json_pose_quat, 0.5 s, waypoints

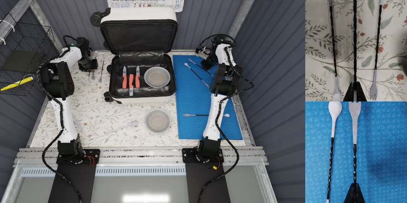R 540 -393 51, 28 12 -95, 63 -77 9, 3. L 520 316 50, 31 2 -95, 7 -100 0, 6. Camera -179 -47 827, 52 -1 -86, -1 -100 1
{"right": {"position": [0.540, -0.393, 0.051], "rotation": [0.006, -0.929, -0.336, -0.154], "gripper": 0.003}, "left": {"position": [0.520, 0.316, 0.050], "rotation": [0.006, -0.987, -0.034, -0.157], "gripper": 0.006}}

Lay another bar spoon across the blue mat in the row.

{"right": {"position": [0.357, -0.376, 0.066], "rotation": [0.083, -0.778, -0.606, -0.141], "gripper": 0.000}, "left": {"rotation": [0.006, -0.987, -0.034, -0.158], "gripper": 0.000}}
